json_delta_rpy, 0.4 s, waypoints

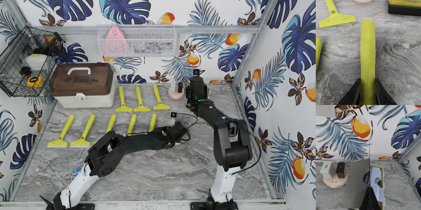R 554 -279 190, 89 -24 -39, -17 -97 20, 1. L 379 -145 29, 71 -16 -68, -20 -98 2, 22. Camera -128 -61 883, 62 -1 -78, -1 -100 0

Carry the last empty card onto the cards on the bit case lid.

{"right": {"position": {"x": 15.8, "y": -27.1, "z": -27.8}, "rotation": {"roll": -0.4, "pitch": 1.5, "yaw": -9.7}, "grip": 0.00}, "left": {"position": {"x": -3.9, "y": 1.7, "z": -20.3}, "rotation": {"roll": 1.6, "pitch": -0.4, "yaw": 0.1}, "grip": 0.00}}
